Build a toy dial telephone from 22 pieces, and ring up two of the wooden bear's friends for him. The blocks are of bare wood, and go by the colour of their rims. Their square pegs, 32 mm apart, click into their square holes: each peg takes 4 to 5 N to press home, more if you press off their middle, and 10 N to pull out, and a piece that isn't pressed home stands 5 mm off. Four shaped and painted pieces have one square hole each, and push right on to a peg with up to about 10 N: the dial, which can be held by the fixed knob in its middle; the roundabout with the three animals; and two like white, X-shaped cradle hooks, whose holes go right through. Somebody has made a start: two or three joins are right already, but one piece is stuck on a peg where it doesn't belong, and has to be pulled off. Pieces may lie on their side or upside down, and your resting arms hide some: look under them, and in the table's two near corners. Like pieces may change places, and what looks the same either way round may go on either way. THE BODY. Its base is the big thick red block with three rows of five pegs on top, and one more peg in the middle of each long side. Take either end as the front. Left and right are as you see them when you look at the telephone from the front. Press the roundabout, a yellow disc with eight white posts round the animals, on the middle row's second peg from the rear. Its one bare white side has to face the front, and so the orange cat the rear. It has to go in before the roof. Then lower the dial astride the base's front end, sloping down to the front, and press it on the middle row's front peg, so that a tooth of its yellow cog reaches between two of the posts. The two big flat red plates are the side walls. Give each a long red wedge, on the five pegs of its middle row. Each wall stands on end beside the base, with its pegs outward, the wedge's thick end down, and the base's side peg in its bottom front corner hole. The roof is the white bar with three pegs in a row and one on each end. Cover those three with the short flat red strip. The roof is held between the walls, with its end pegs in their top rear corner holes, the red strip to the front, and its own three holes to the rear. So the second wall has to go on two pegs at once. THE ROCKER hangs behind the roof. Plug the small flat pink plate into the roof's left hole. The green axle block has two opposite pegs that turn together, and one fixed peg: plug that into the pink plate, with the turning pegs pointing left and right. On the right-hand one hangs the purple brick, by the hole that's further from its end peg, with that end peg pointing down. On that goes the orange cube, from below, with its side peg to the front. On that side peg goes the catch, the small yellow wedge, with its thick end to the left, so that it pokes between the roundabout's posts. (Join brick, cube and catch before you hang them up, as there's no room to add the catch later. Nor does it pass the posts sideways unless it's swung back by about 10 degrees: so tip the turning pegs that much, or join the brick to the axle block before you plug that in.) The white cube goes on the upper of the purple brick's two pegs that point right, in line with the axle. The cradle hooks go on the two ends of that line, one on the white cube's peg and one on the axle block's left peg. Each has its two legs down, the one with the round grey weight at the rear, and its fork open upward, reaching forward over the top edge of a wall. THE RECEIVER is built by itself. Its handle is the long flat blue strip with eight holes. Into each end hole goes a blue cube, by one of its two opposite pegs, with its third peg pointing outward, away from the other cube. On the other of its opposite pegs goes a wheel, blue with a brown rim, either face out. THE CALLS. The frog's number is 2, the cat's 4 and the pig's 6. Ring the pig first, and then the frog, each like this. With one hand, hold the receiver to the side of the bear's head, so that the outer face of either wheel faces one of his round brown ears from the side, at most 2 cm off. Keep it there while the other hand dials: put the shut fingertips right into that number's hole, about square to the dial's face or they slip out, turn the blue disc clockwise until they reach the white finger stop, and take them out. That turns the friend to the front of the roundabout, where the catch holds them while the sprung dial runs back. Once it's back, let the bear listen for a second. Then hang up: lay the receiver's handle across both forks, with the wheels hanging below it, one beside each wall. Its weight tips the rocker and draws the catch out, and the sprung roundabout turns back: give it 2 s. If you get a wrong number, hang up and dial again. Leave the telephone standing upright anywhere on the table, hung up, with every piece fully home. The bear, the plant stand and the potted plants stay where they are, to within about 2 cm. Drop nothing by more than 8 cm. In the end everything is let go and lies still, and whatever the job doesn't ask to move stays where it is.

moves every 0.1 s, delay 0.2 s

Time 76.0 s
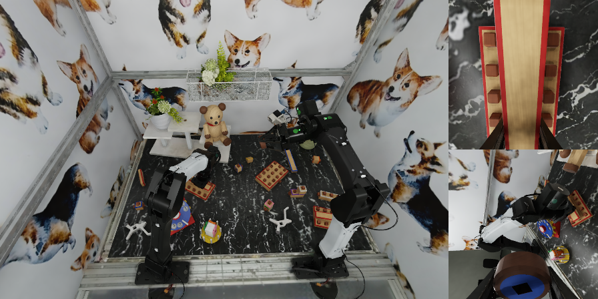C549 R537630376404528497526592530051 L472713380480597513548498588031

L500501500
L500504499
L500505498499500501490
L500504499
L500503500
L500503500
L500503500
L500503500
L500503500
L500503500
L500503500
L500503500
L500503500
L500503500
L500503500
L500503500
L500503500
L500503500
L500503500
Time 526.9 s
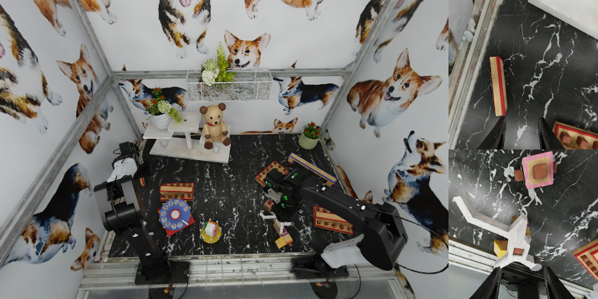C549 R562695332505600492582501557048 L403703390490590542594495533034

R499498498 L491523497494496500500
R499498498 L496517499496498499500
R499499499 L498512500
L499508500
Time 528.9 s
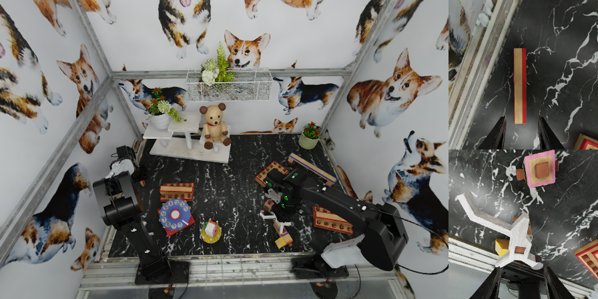C549 R561695332504600492582502557048 L397710388487593535592498540034

L498506502
L496512505500499501500
L496517507
L496517507
L497513505
L498510505
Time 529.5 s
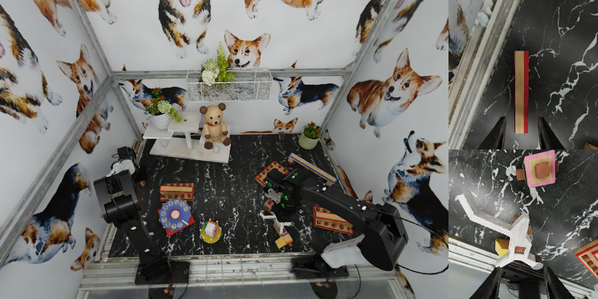C549 R561695332504600492582502557048 L396714389486593534591498541034

L499508504
L499509504
L500507502
L500508502
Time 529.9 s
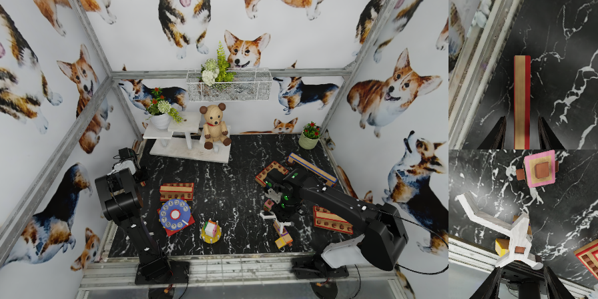C549 R561695332504600492582502557048 L395717391486593535591498541034

L500508502
L500508501
L501508500
L501505499
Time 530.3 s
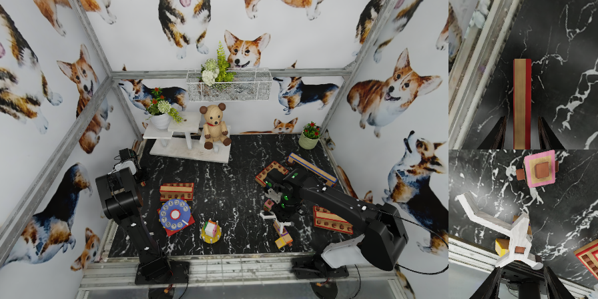C549 R561695332504600492582502557048 L395719391486593535591498541034

L501504499
L502505498
L502505497
L502505497
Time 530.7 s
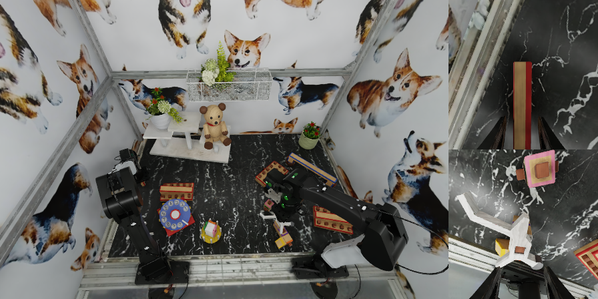C549 R561695332504600492582502557048 L395719392485592536591498541034

L502505497
L502505497498500499466
L502505497498500499466
L503505497498500499486
L502505496498500499486
L502505496498500499486
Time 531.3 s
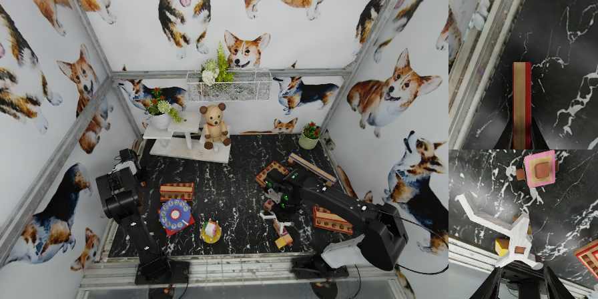C549 R561695332504600492582502557048 L394719392485592536591498541015

L502505496
L502505497
L502505497
L502505497
L502505497
L502505497
L502504497
L502504496
L502504496
L503504496
L503504496
L503504496
L502504496
L502504496
L502504496
L502504496
L503504496
L502504496
L502504496
L503504497
L503504497
L502504497
L502504496
L502504496
L502504496
R495498506502503502500 L502497497
R491496512504505505500 L502490497
R482491523508510509500 L504477497
R476487531511514513500 L505465498500501499490
R480489526509513511500 L504466501
R481489526509513511500 L513457505506503500490
R482489525508513511500 L523450508510505500490
